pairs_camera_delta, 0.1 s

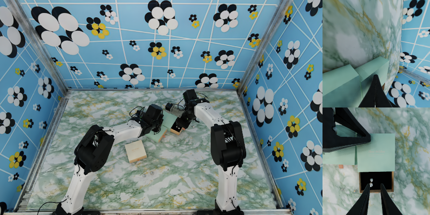R 98 84 997, -33 39 86, 51 -69 51, 23. L -5 65 1029, 33 -11 94, 34 -91 -22, 0. Camera 905, 1 -61 -80

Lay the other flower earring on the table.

R: position x=-8 y=+15 z=+11 rotation rx=-1.3 ry=-1.6 rz=-0.5 grip=+1 | L: position x=-2 y=+5 z=+3 rotation rx=-1.4 ry=-0.6 rz=+0.9
